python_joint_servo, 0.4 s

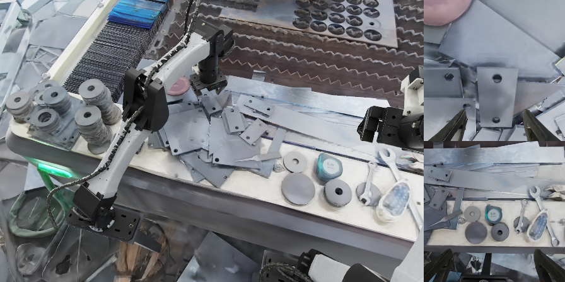R joints -13 78 98 -83 -7 -12, 280 -324 304, 46 1 -89, 1 -100 0, 93. L joints -21 152 150 -88 0 -62, 466 105 56, -1 0 -100, 66 -75 0, 66. Camera -60 -54 753, 45 13 -88, 27 -96 0
right.servo_j([-0.227, 1.361, 1.709, -1.456, -0.114, -0.208])
right.gripper.move(0.093)
left.servo_j([-0.363, 2.647, 2.615, -1.542, 0.002, -1.085])
left.gripper.move(0.066)

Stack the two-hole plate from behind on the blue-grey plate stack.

left.servo_j([-0.342, 2.650, 2.546, -1.479, 0.064, -1.051])
